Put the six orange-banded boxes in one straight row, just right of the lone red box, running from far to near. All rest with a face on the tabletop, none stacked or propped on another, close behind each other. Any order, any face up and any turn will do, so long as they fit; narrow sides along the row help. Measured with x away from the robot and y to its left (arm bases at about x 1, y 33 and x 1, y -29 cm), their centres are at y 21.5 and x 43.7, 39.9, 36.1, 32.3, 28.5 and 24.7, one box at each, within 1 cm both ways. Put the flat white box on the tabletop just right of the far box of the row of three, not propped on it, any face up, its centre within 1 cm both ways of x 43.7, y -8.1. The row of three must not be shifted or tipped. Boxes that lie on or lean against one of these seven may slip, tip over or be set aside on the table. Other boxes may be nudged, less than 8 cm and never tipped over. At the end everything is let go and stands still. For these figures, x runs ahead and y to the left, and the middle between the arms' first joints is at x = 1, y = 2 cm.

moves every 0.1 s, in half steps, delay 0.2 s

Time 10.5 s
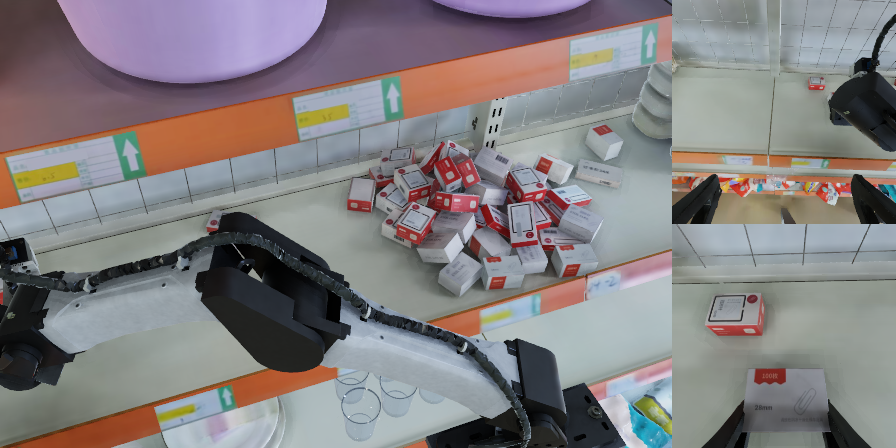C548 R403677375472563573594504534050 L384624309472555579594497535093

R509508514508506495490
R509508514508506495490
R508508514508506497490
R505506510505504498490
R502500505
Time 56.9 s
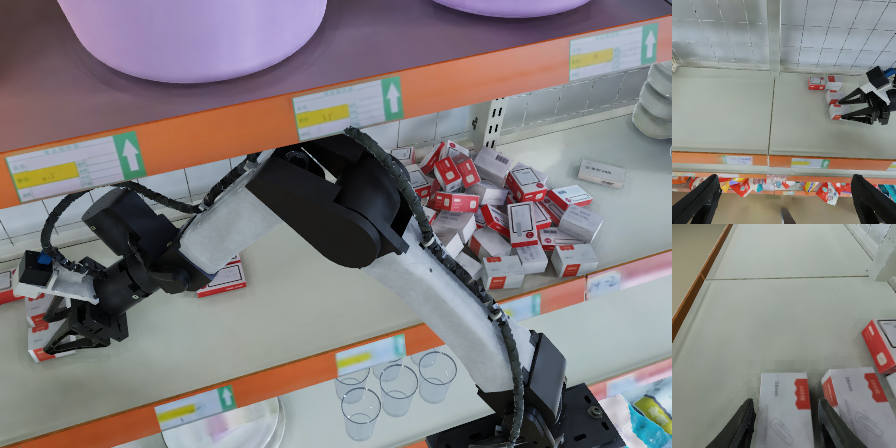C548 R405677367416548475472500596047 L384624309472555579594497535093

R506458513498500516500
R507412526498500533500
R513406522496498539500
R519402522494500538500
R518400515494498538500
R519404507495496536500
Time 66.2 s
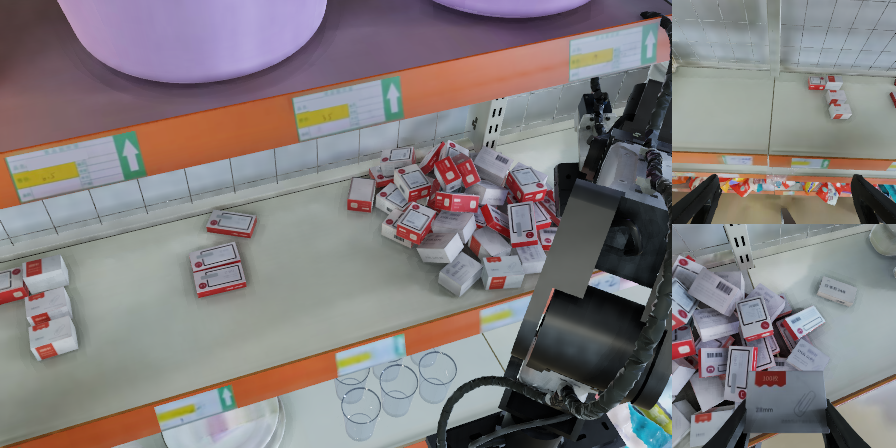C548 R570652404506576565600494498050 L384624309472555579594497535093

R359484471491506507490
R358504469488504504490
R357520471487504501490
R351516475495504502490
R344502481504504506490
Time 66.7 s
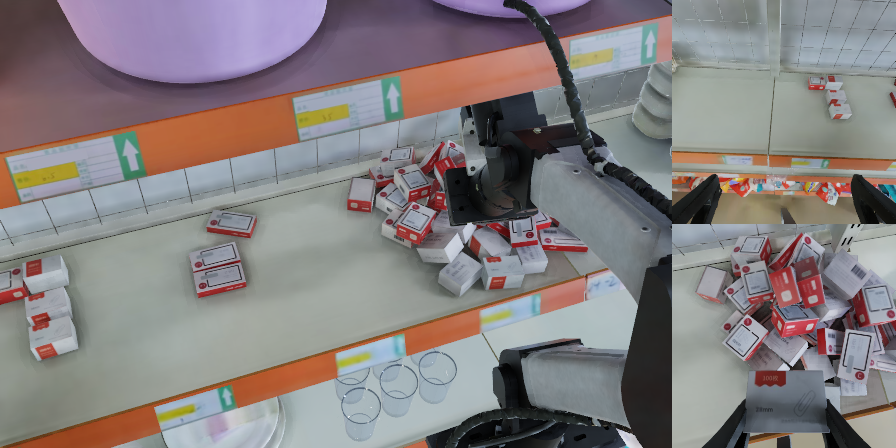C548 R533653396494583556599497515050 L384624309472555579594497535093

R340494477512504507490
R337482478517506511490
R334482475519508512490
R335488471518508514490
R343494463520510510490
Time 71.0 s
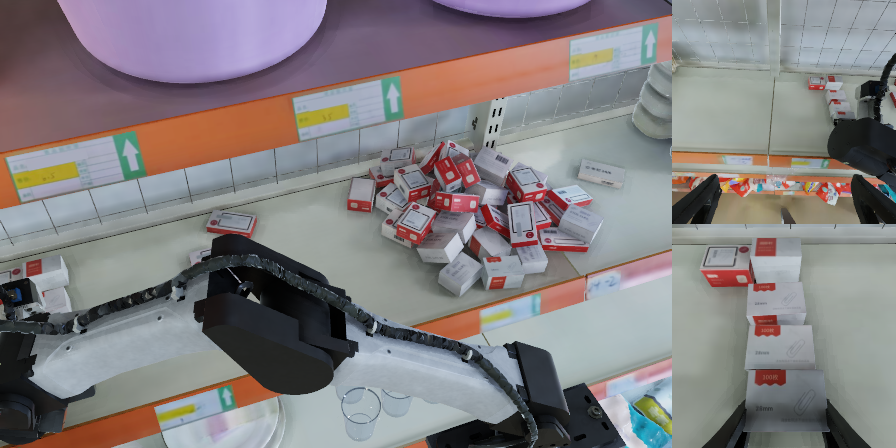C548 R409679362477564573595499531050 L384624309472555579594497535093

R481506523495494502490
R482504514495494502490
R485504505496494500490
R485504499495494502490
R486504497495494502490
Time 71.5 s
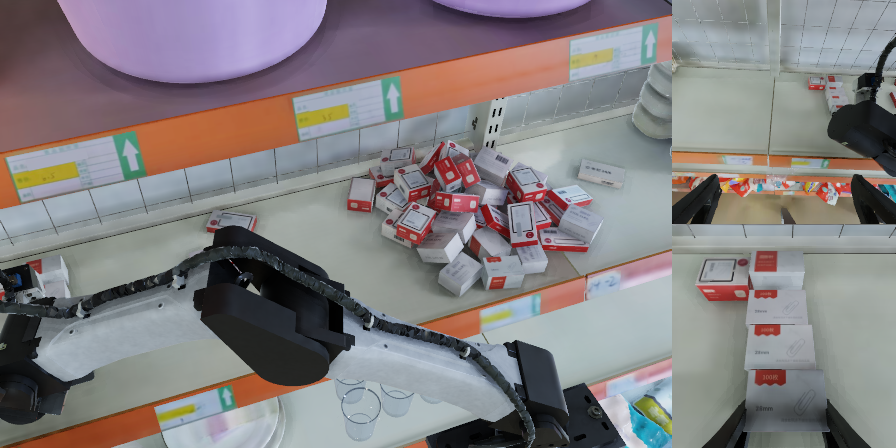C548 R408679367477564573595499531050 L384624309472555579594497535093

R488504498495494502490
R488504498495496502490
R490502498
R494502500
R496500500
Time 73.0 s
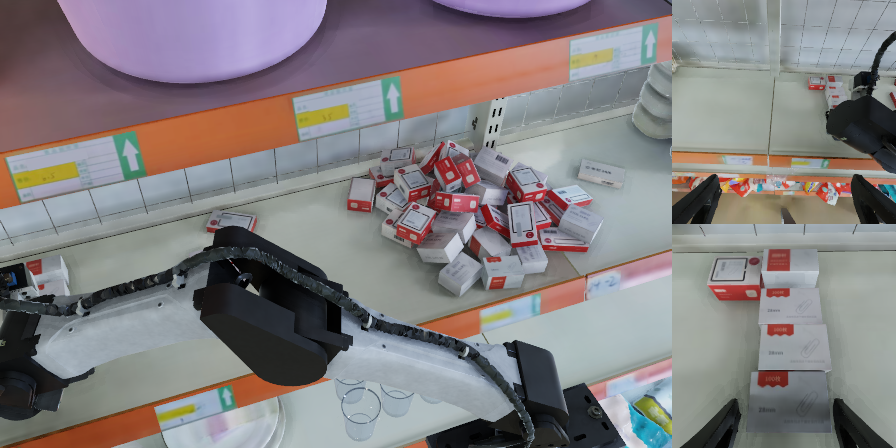C548 R405679366473566571594502534068 L384624309472555579594497535093

R506502500
R506466479503500503500
R508428458505502510500
R511418449504502512500
R512406440503502514500
R512402447500498517500
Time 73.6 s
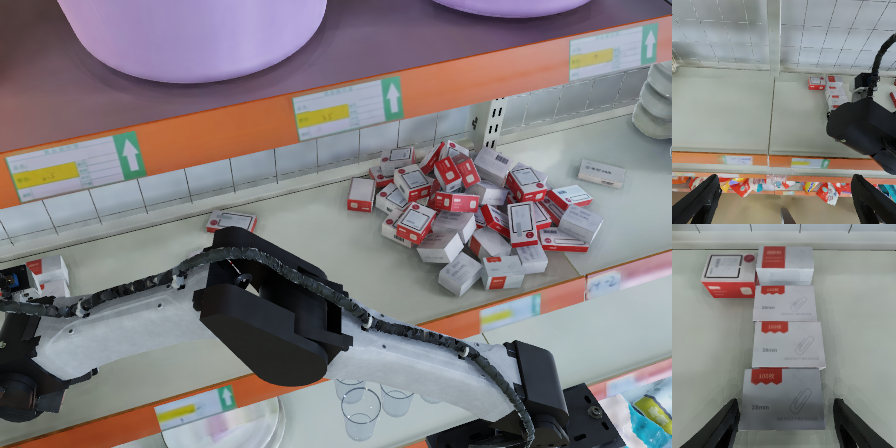C548 R407679365475565571594499533068 L384624309472555579594497535093

R517412462499498519500
R552430499490498509500
R574440526483496506500
R606442541478494502500
R625438554475492503500
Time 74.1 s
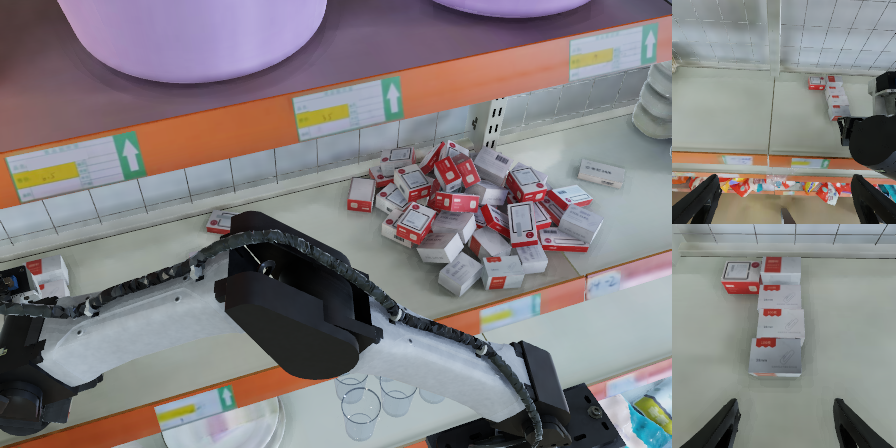C548 R416670359474567569593499536068 L384624309472555579594497535093

R638440553474490505500
R640448543476488508500
R641460535478486507500
R642470533479484505500
R646480533481484505500
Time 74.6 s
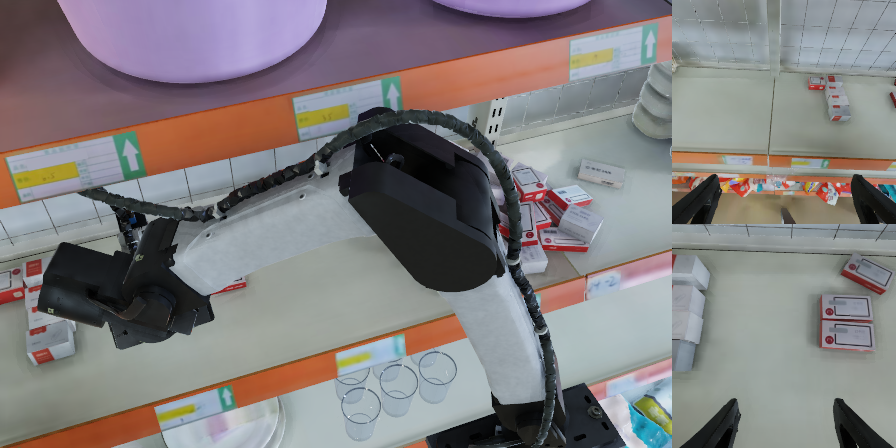C548 R450663373478577560594499535068 L384624309472555579594497535093

R648484533483484506500
R653490527486484503500
R655496521487484501500
R655502515489486502500
R655506510490486503500
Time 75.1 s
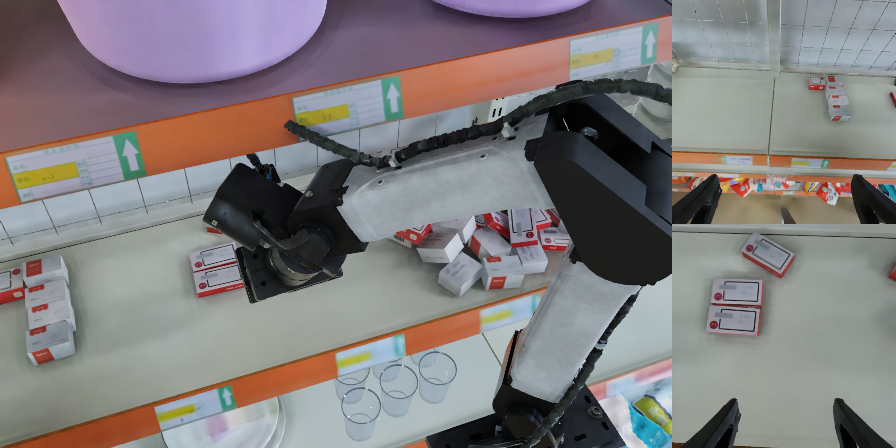C548 R487662382481584551594500535068 L384624309472555579594497535093

R653512503495488502500
R651516498499490502500
R644520493504494501500
R638522491507498503500
R618522490510500502500
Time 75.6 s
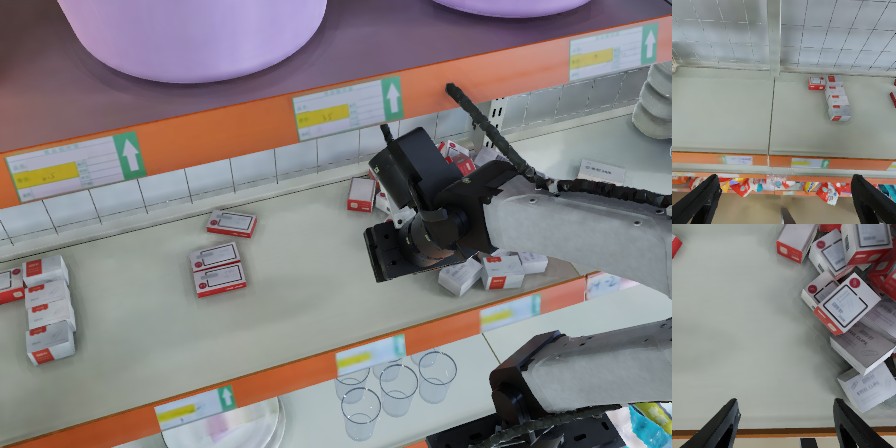C548 R525664388486584552597501526068 L384624309472555579594497535093

R599520487512502502500
R574512496519500501500
R561506508525500501500
R540514518523498502500
R525522525520498503500
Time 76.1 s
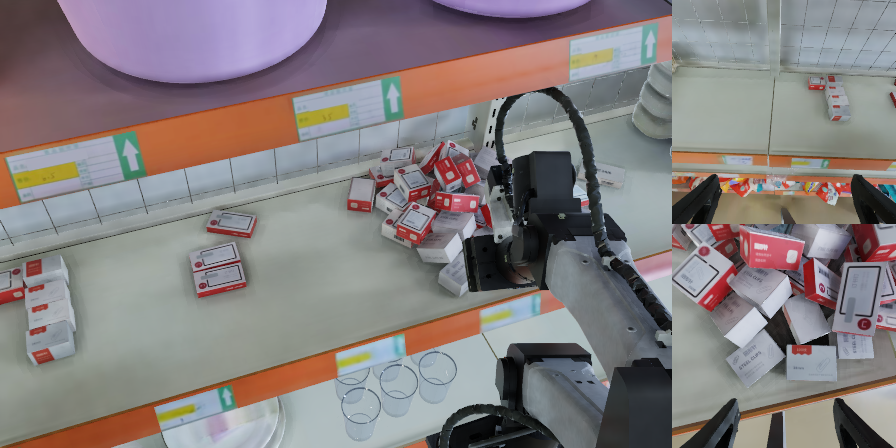C548 R552669386498581559600497508068 L384624309472555579594497535093

R502522518512494507500
R490524509508494507500
R486506509510494508500
R487496512510494506500
R486490514510494506500
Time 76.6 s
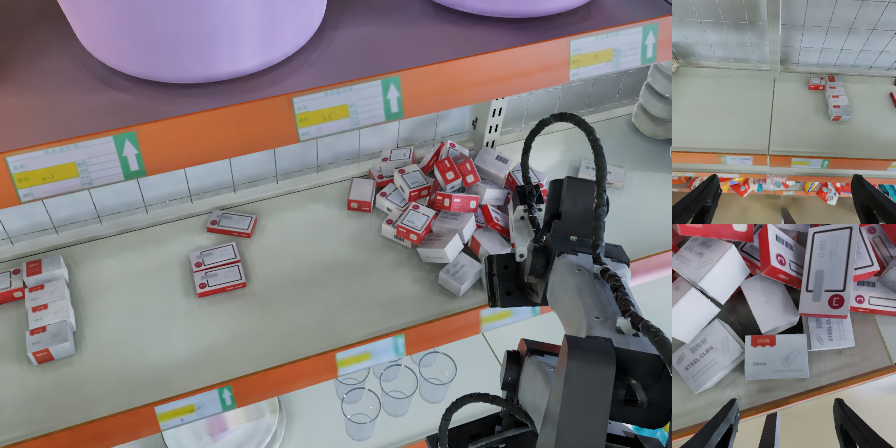C548 R557675385499581559600498505068 L384624309472555579594497535093

R486490514510494506500
R487492512510494506500
R487492512510494506500
R488494508509494505500
R493494506506496502500
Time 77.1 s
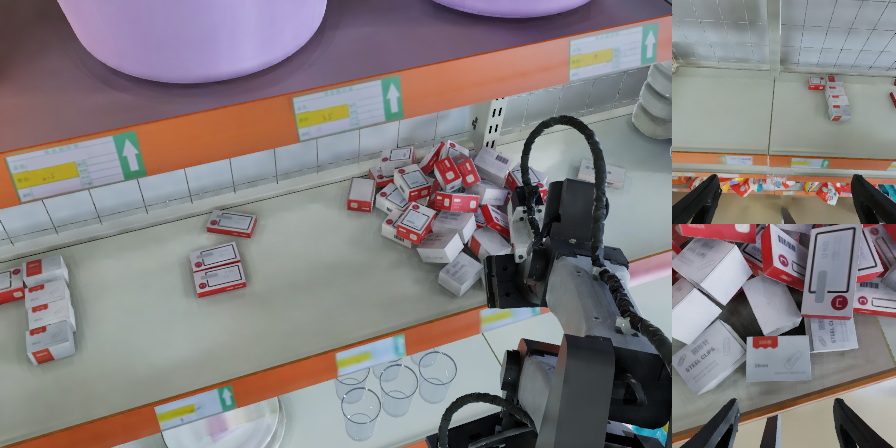C548 R556675386498579561600499506068 L384624309472555579594497535093

R496496505
hold
hold
hold
hold
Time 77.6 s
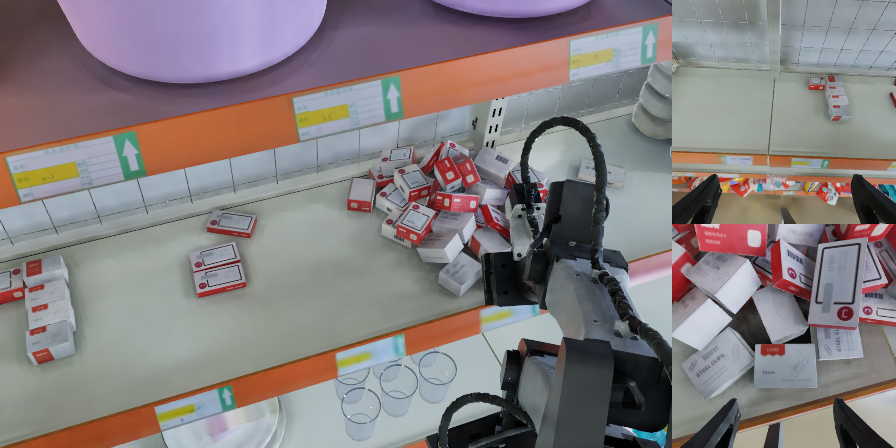C548 R555674387496577563600500507068 L384624309472555579594497535093

R500504506503500499500
R501508515505500498500
R501512520
R500516522
R502514522
R501512524504502500500
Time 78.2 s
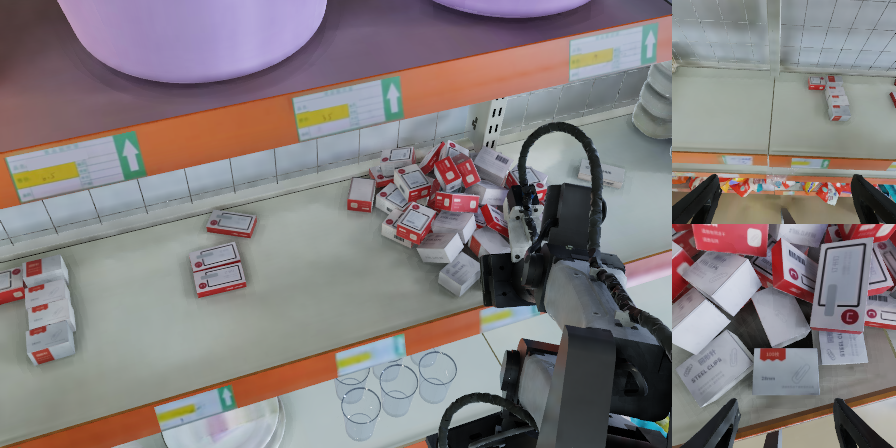C548 R555676389495577564600500508068 L384624309472555579594497535093

R501512524504504500500
R501512524
R501512520503504499500
R502510516500504500500
R502504511
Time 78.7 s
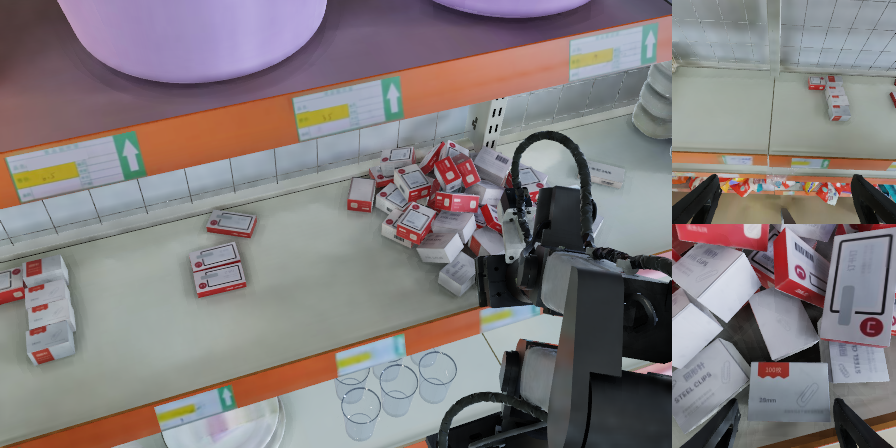C548 R555680391494577563600500509068 L384624309472555579594497535093

R501500509
R502498507
R502498505
R503498503
hold
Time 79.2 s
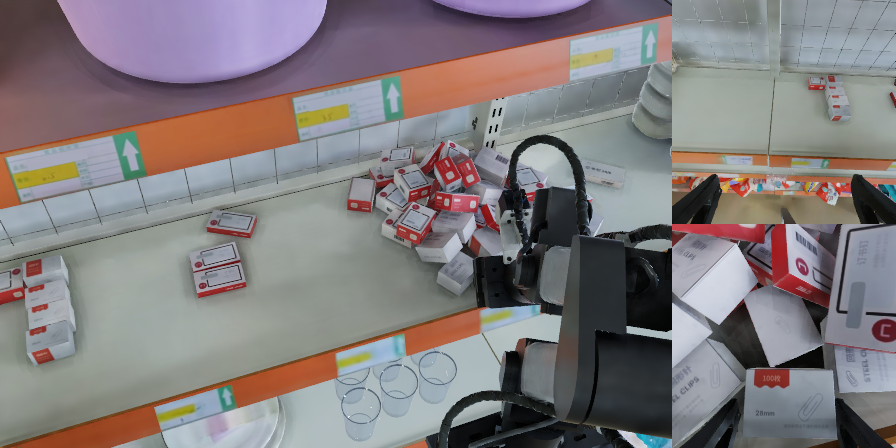C548 R554682392494578563600500509068 L384624309472555579594497535093

hold
R499500502500502500471
R499500502500500500471
R500500500500500500484
R502500501500500500490
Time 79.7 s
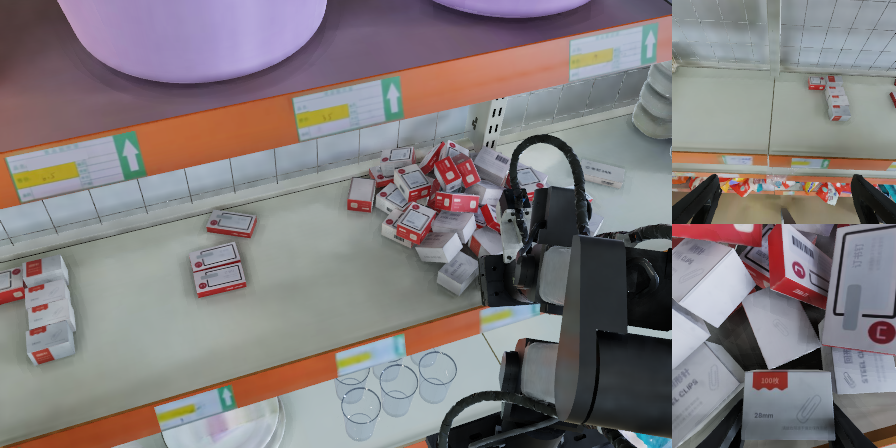C548 R555682392495578563600500508050 L384624309472555579594497535093

R500500500500500500490
R500500500500500500490
R505474504505500498490
R508448507511500498490
R507438503510500497490
R505440498507498498490
R499454485496498499490
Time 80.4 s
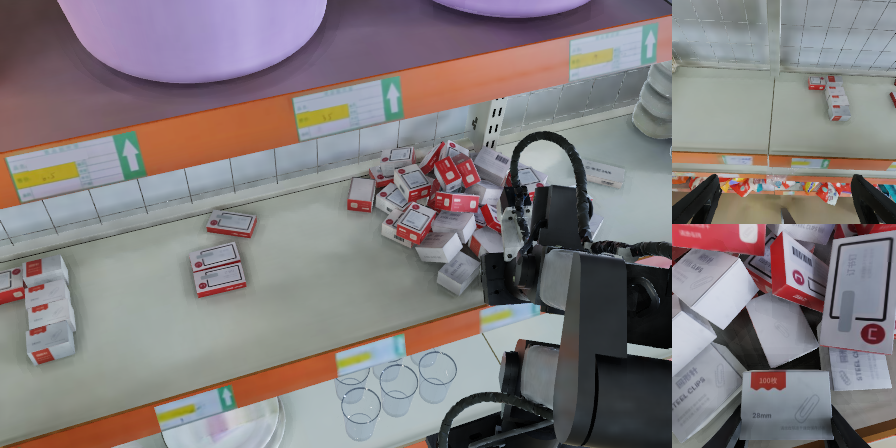C548 R555677393496575566600499507050 L384624309472555579594497535093

R497458480492498499490
R484450479489502500490
R476442478487506501490
R447440482481504504490
R429442483477504504490
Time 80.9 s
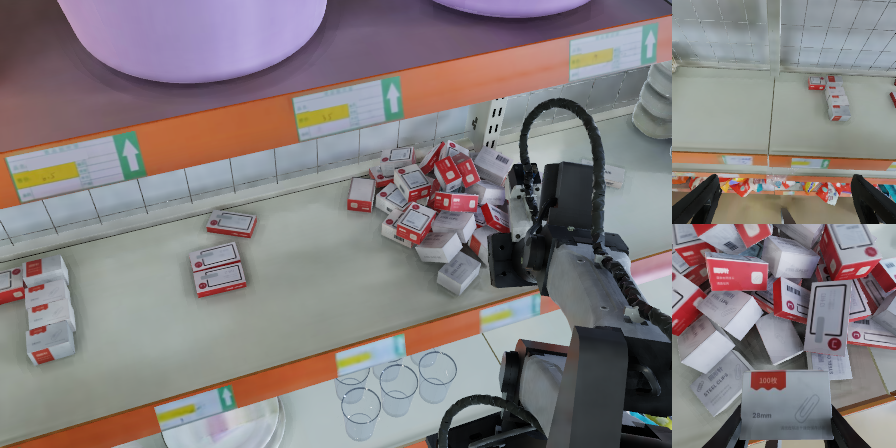C548 R553666392496575566600498507050 L384624309472555579594497535093

R401452485480500503490
R386464484482502502490
R362478481489500502490
R347482486495502502490
R337488482497504501490
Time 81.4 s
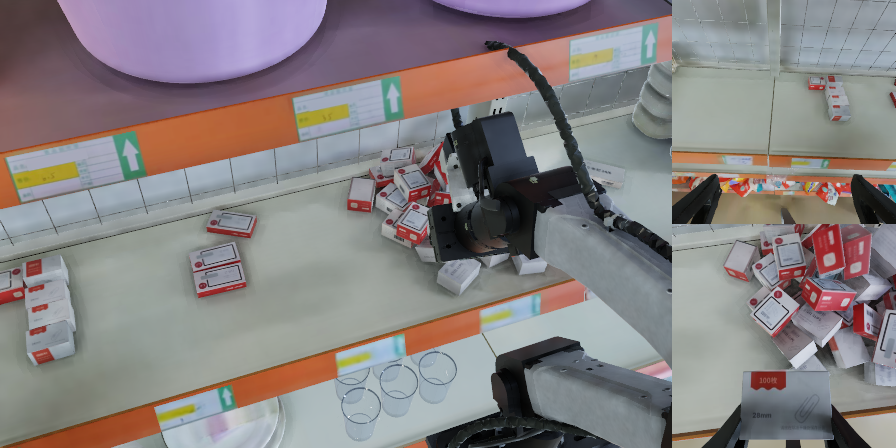C548 R527657389485581556597502523050 L384624309472555579594497535093

R336488482501508503490
R338490476505510504490
R338490470509510505490
R343496463509512504490
R349504459510512502490
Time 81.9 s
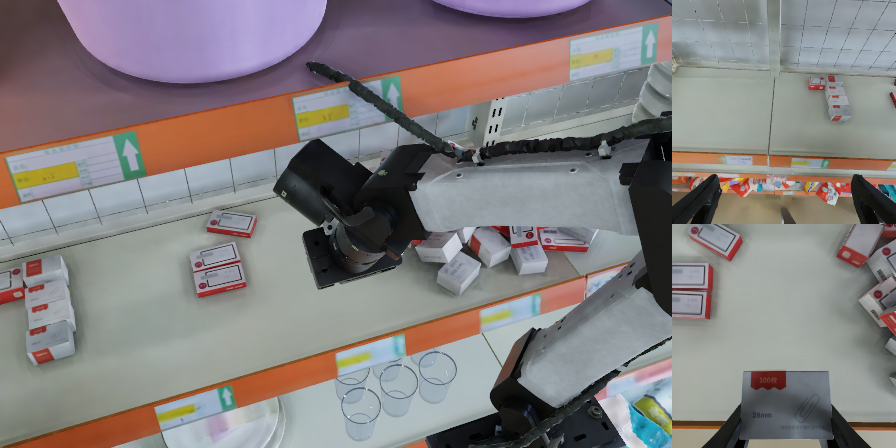C548 R490660379484586548594499533050 L384624309472555579594497535093

R352510456511512500490
R356512455513512499490
R358516452515512499490
R362520451515510499490
R369522452515510499490
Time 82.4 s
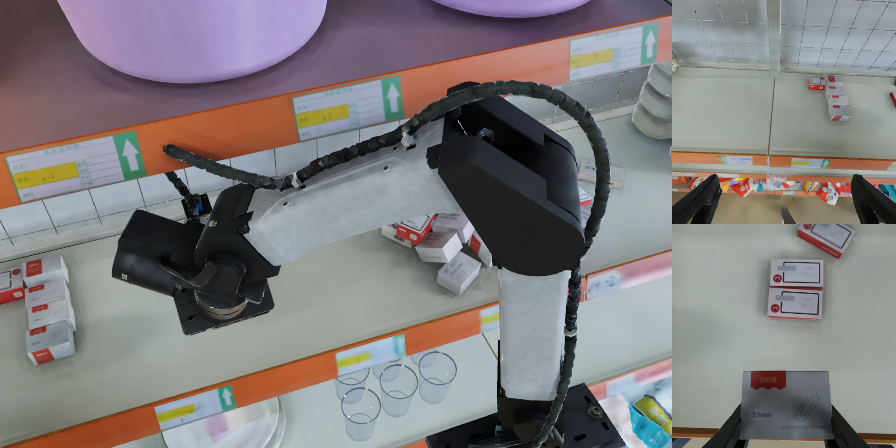C548 R455665367482584550594500534050 L384624309472555579594497535093

R376524454516508498490
R388526461517508500490
R401528468518506498490
R424528481516506498490
R436526493514506497490
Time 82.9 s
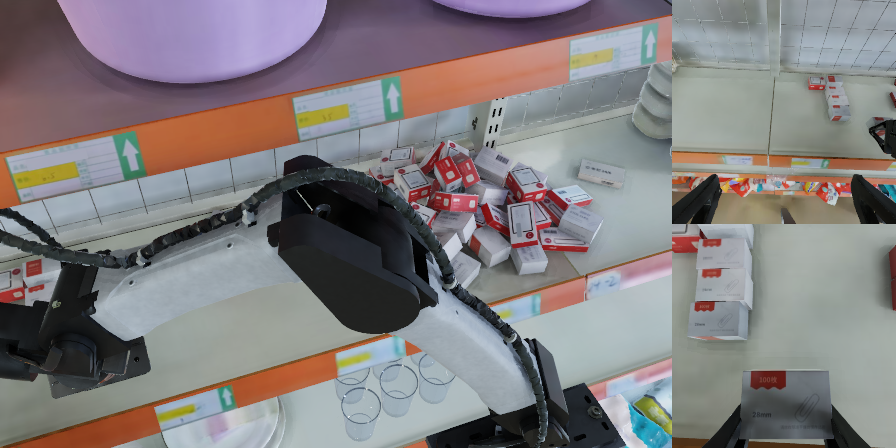C548 R423672355477581554594504533050 L384624309472555579594497535093

R466528506512506492490
R483532515511506489490
R497528518509504488490
R502520518509504488490
R505510519510504491490
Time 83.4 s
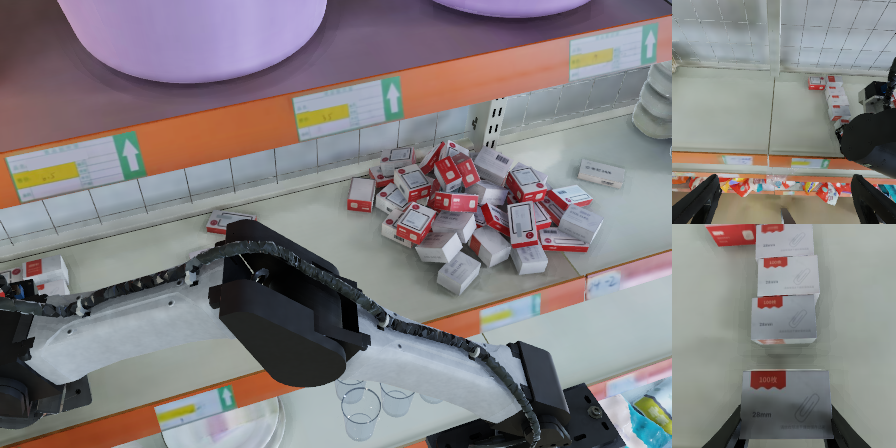C548 R411678352477579556595505532050 L384624309472555579594497535093

R510502519509504493490
R514500518510504491490
R514502518510504491490
R514500518509504493490
R516502519509504493490
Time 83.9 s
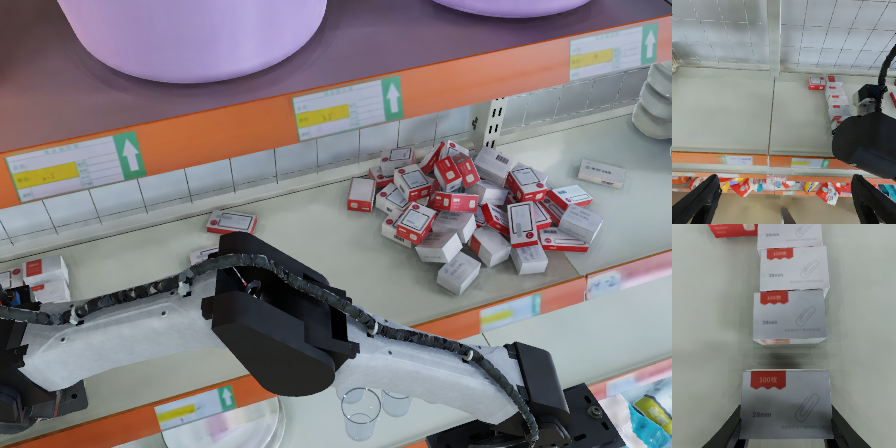C548 R410679352477579556595505532050 L384624309472555579594497535093

R514504514507502492490
R512506509505500493490
R507506505
R504502501
hold
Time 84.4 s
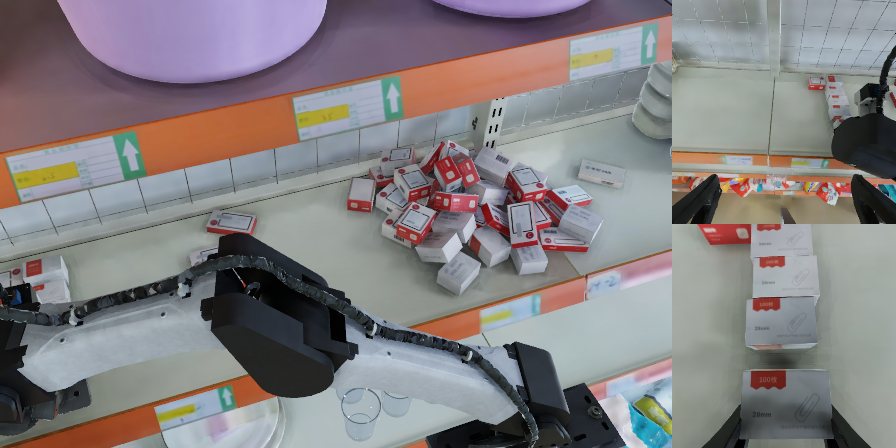C548 R411679354480578559595501531050 L384624309472555579594497535093

hold
R495508509
R490514515
R487514523
R485510527
R486500518
R489498511
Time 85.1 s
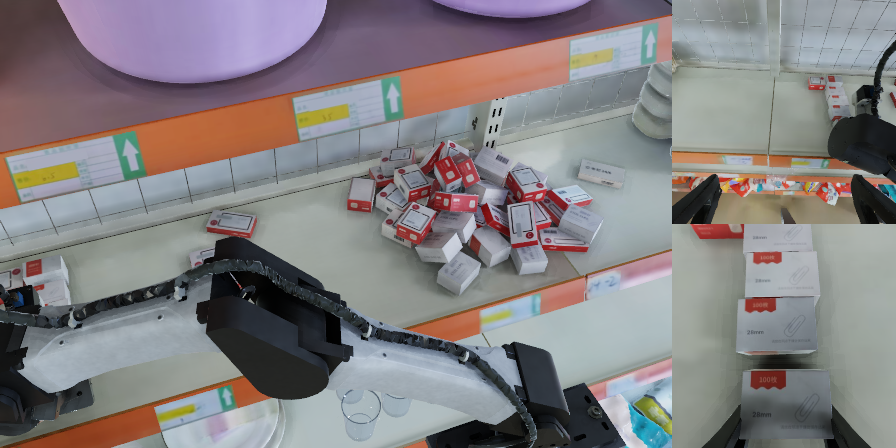C548 R411682356481578560595499531050 L384624309472555579594497535093

R490496503
R492496499
R494496500
R494496500
R494498498
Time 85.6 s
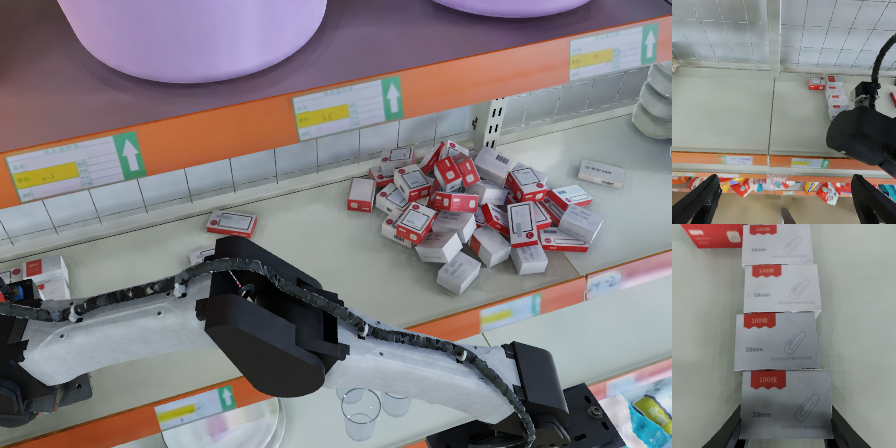C548 R410682358481577560595499531050 L384624309472555579594497535093

R494498500
R494498498
hold
hold
hold
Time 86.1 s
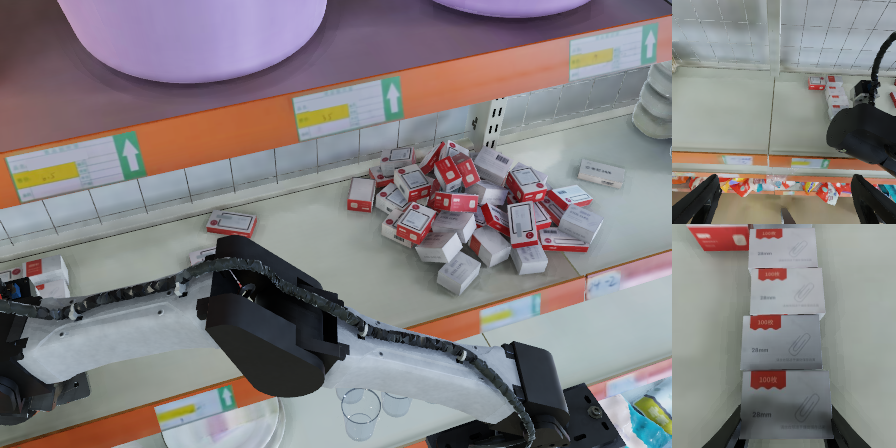C548 R409681358480578560595500532050 L384624309472555579594497535093

hold
hold
hold
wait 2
R500500500500502500520
R500500500500502500520
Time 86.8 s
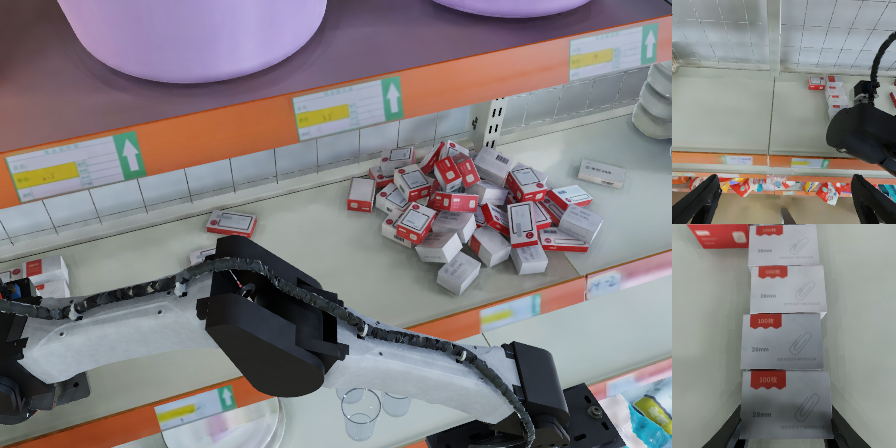C548 R410681357480578559595500532050 L384624309472555579594497535093

R502500501500502500514
R506502500
R506504500
R506504500
R506468479500502504500
R508434456503502510500
R511422449502502511500
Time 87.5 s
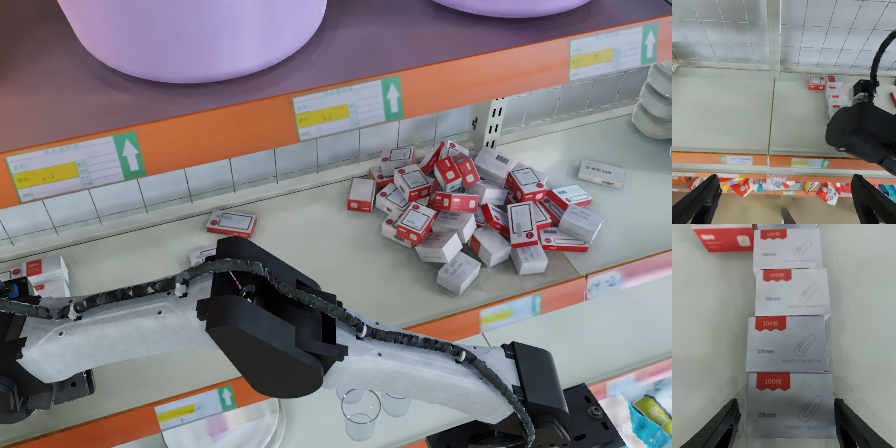C548 R409681357480578559595501531068 L384624309472555579594497535093

R507408443503500514500
R502402449502496518500
R504408463504496519500
R529422496498492510500
R547432518492488503500
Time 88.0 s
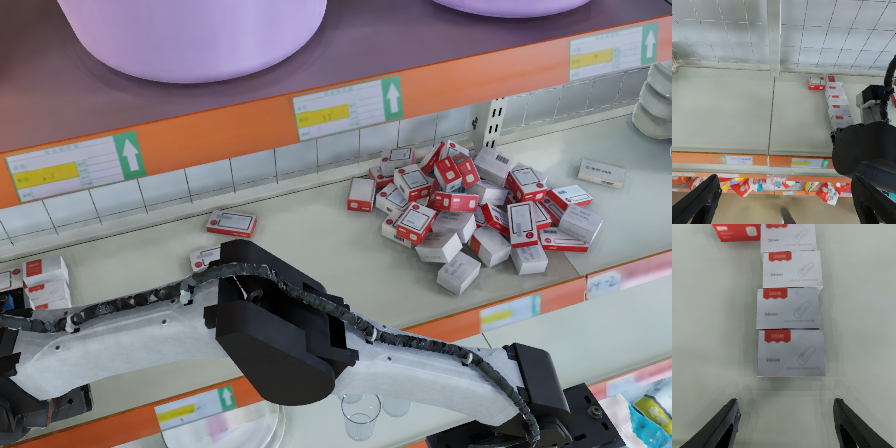C548 R412675349479578559595502532068 L384624309472555579594497535093

R581436535487482499500
R598432546483478500500
R618436556482476502500
R622440556481474504500
R627452549484472507500
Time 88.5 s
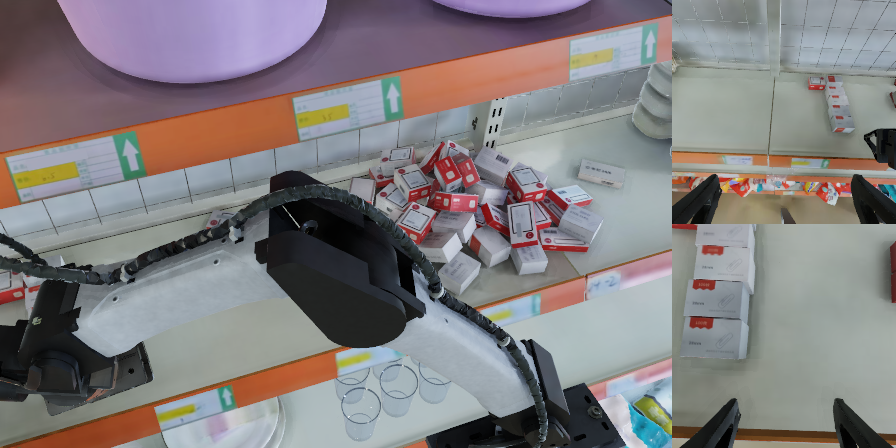C548 R435670356484584552593495537068 L384624309472555579594497535093

R630464548484470507500
R632470547488470508500
R630472548490470509500
R630474546492470510490
R632476547494470510490
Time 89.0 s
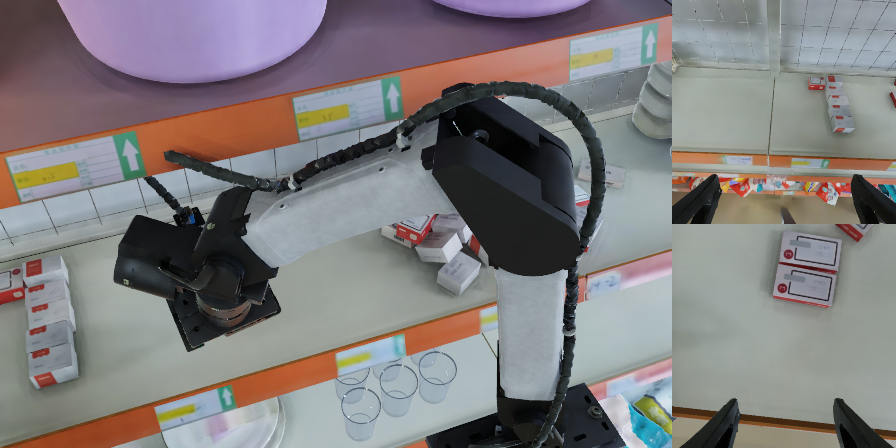C548 R469666369483590541589496545068 L384624309472555579594497535093

R633482545498472512487
R636486542501472513492
R637492533505472515487
R637496527509472514491
R630492529520474516487
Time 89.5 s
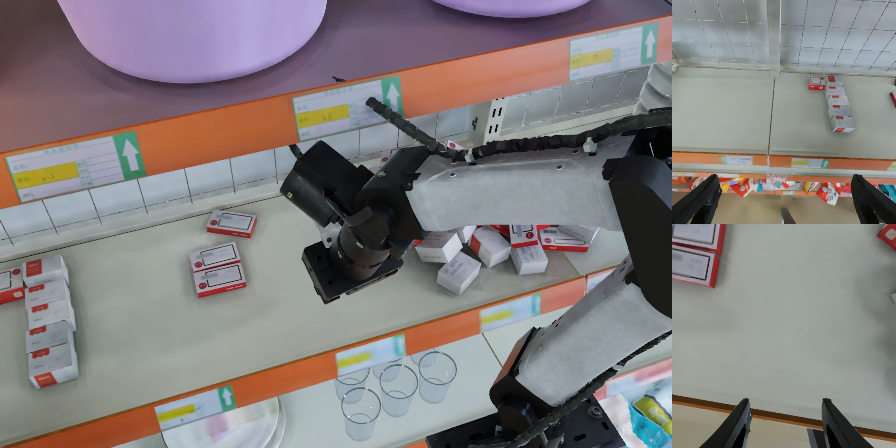C548 R504665381479591537588501547047 L384624309472555579594497535093

R623490532528478515491
R612490532535480514491
R600490534541482509495
R585500535540482507500
R575506540541484505500
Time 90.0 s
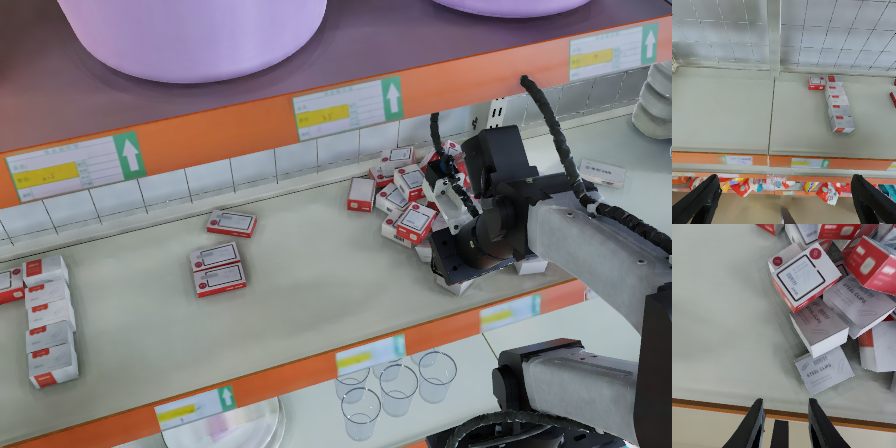C548 R538667387478585548592502538031 L384624309472555579594497535093

R563506542544484504500
R558504544546486503500
R538498540544488502500
R524492539542490501500
R503494525532490501500
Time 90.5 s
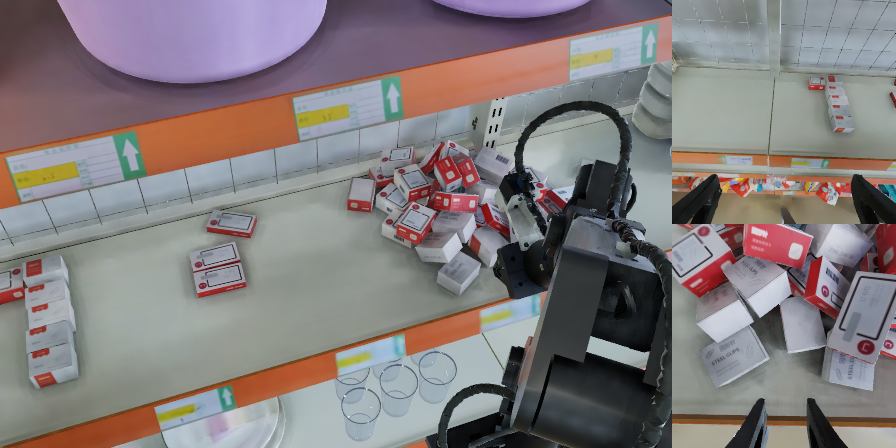C548 R557674390480577560595501531031 L384624309472555579594497535093

R491496512520490503500
R489490511516490502500
R489488511515490501500
R489486511515490501500
R489486511515492501500
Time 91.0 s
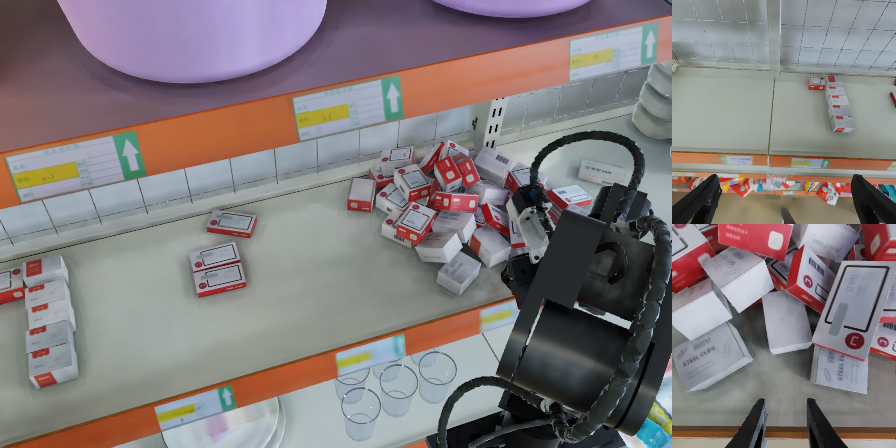C548 R558676391478574564595501531031 L384624309472555579594497535093

R489486511513492501500
R489486511513492501500
R492484510511492500500
R493488506509494499500
R496492505506496500500
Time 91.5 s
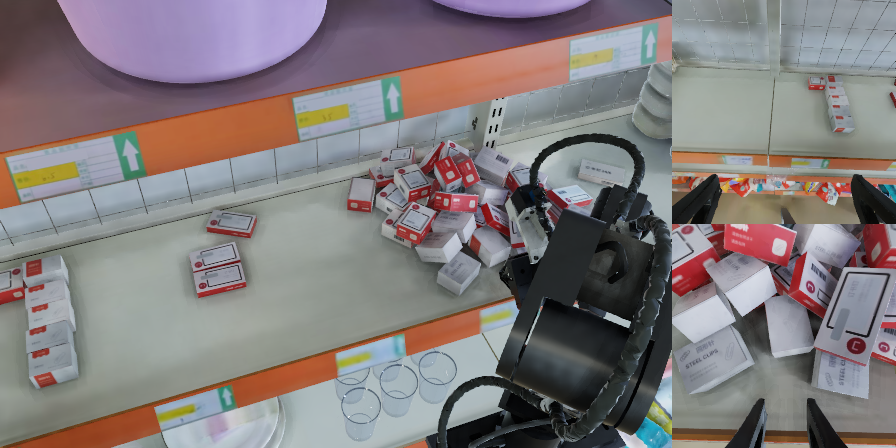C548 R557676391476571566594501533031 L384624309472555579594497535093

hold
hold
hold
R501504498
R501504498
